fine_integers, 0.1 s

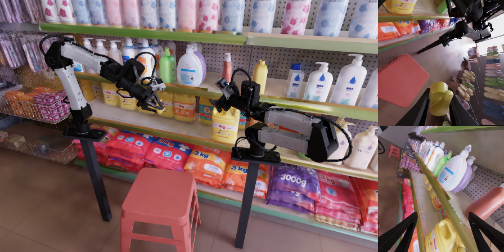R 158 -222 361, 63 77 -2, 67 -54 52, 94. L -22 3 344, -4 -79 -61, -50 -51 70, 33. Camera -844 -299 774, 84 18 -51, 21 -98 0
15831,-22235,36060,-15735,-13686,-20243,9358,-2156,275,34371,21516,-5974,2465,3295

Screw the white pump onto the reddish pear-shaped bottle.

17622,-28227,35002,-19671,-11624,-18181,9358,-1604,4588,30833,25334,-5399,395,2248
